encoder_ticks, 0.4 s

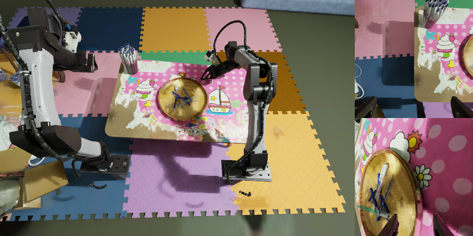R joints 7 139 113 -58 -46 -24, 467 -132 53, -1 72 -69, 55 -57 -61, 44. L joints 13 77 99 -84 7 11, 276 356 311, 48 -1 -88, 0 -100 1, 93. Camera -190 -4 832, 46 1 -89, 4 -100 1
2126,3625,3334,1383,1524,1775,44,2201,2928,3173,1095,2126,2177,93

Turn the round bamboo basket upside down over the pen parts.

2135,3633,3312,1423,1522,1789,42,2201,2928,3173,1095,2126,2177,93
